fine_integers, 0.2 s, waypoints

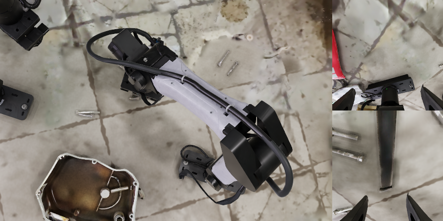R 145 -37 54, 0 0 -100, 3 -100 0, 51. L 156 259 163, 1 -1 -100, -35 -94 0, 91. Camera -20 -8 874, 16 -14 -98, 32 -93 18
14458,-3673,5404,-31379,-546,56,5127,15630,25885,16286,30878,-5528,141,9097

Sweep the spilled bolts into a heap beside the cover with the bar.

14166,-3645,4063,-31415,-563,84,4986,15629,25886,16286,30874,-5500,166,9178
